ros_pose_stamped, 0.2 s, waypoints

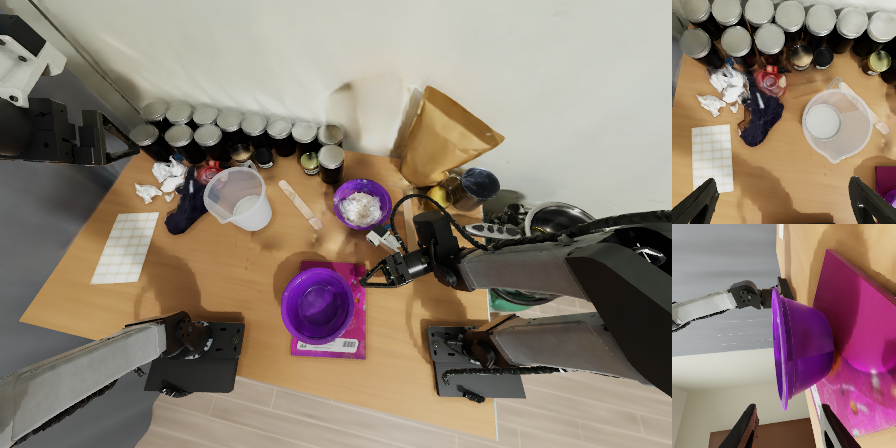R 123 -65 75, -33 93 -16, 6 -15 -99, 46. L 277 351 325, 51 1 -86, -3 -100 -3, 93. Camera 57 -2 572, 38 1 -92, 2 -100 0
right_pose: {position: {x: 0.1230, y: -0.0650, z: 0.0754}, orientation: {x: -0.749, y: -0.133, z: 0.107, w: 0.640}}
right_gripper: {position: 0.0459}
left_pose: {position: {x: 0.2772, y: 0.3515, z: 0.3245}, orientation: {x: -0.965, y: 0.016, z: -0.262, w: 0.009}}
left_gripper: {position: 0.0932}

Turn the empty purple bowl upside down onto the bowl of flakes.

right_pose: {position: {x: 0.1186, y: -0.0598, z: 0.0783}, orientation: {x: -0.739, y: -0.144, z: 0.113, w: 0.649}}
right_gripper: {position: 0.0519}
